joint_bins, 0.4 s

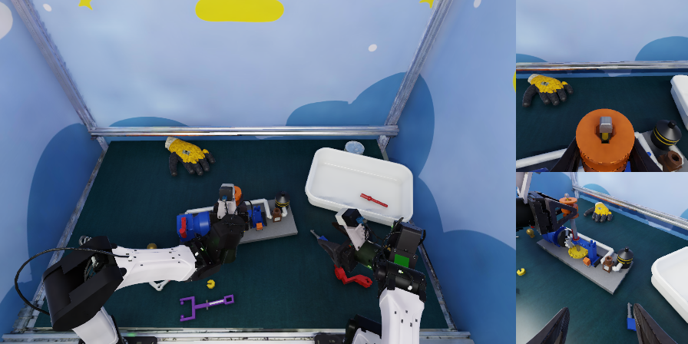R joints -22 43 33 -37 -58 -42, 230 -246 198, 66 65 -38, 70 -71 0, 59. L joints -56 99 51 32 -51 -15, 354 8 181, 98 -7 -17, -7 -100 2, 44. Camera -125 -58 883, 64 -1 -77, -1 -100 0

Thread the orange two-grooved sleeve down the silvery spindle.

128 128 128 128 128 128 158 128 134 124 138 128 128 0
